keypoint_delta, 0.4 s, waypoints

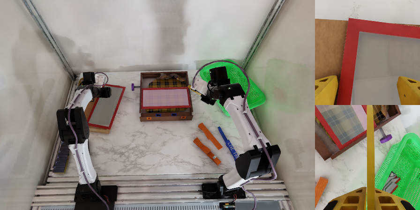R 226 733 514, -9 83 56, 48 -45 75, 4. L -344 914 659, 9 82 57, 99 -3 -11, 60. Camera 986, -1 85 52, 100 1 0

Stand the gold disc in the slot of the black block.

R545495479507516466507526460 L522501489512507482504511488
